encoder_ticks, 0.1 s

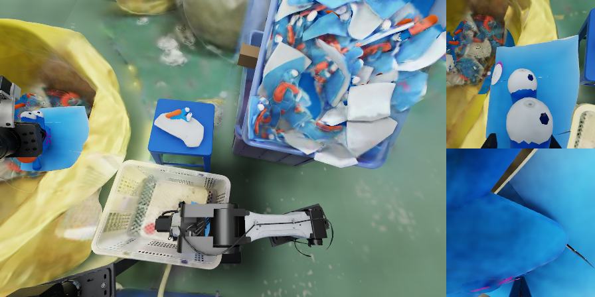R joints 76 161 85 -27 -9 59, 56 -3 330, -21 -17 -96, 27 -96 11, 0. L joints -9 80 68 -43 -13 6, 368 314 780, 60 14 -79, -11 -96 -25, 40. Camera 92 -23 1194, 34 -20 -92, -25 -96 12
2908,3884,3020,1743,1940,2724,0,1947,2960,2827,1562,1899,2116,40

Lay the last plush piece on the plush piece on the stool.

2875,3924,3147,1676,1945,2693,0,1947,2960,2827,1562,1899,2116,0
